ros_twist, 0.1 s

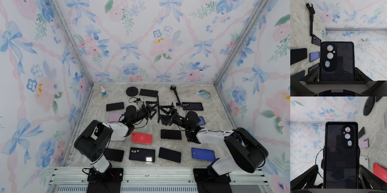R 303 -14 216, 49 87 1, 0 1 -100, 91. L 344 8 209, 52 -86 -1, 0 -1 100, 76. Camera -117 75 885, 63 0 -78, 0 -100 0

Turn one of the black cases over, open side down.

right_twist: {linear: {x: -0.018, y: -0.139, z: 0.017}, angular: {x: 0.02, y: -0.04, z: -0.08}}
right_gripper: {position: 0.092}
left_twist: {linear: {x: 0.021, y: 0.021, z: -0.082}, angular: {x: 0.91, y: -0.42, z: 0.01}}
left_gripper: {position: 0.036}
